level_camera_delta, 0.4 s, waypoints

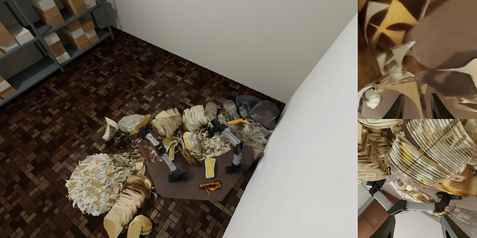R 266 1683 921, -69 72 -3, 55 51 -66, 61. L -372 1930 999, -11 96 26, 96 17 -24, 37. Camera 1973, 0 83 55, 100 0 0

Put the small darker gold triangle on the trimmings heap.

R499500500501499500501 L499518494496499502501
